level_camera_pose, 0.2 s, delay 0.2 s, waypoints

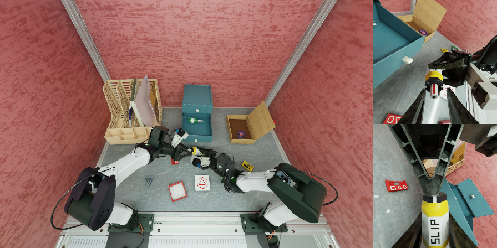R 66 677 354, -66 21 72, 34 -76 54, 38. L 13 647 338, 88 46 13, 35 -44 -83, 41. Camera 799, 1 78 63, 100 -1 0
R517669338434521572534424554038 L503662335588546513535456417041

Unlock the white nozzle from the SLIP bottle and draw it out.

R517669338434522572535424555000 L504662336588546516537458417042
